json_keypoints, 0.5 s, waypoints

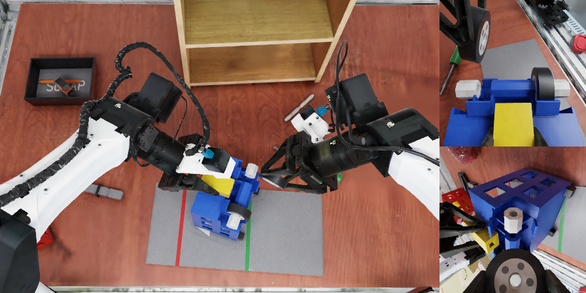R 242 -82 172, -7 71 -70, -23 -69 -68, 51. L 238 27 146, -27 -74 -62, -94 34 0, 30. Camera 22 22 855, 37 0 -93, 0 -100 0
{"right": {"points": [251.1, -167.0, 255.4, 250.6, -56.8, 196.0, 233.9, -106.3, 147.2]}, "left": {"points": [269.9, 115.0, 220.7, 214.2, 35.2, 146.3, 261.1, 18.0, 146.3]}}

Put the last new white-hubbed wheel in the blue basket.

{"right": {"points": [250.3, -166.5, 252.1, 242.4, -68.9, 181.1, 235.0, -90.0, 159.7]}, "left": {"points": [271.2, 114.3, 221.1, 229.0, 29.8, 146.4, 247.7, 22.8, 146.4]}}
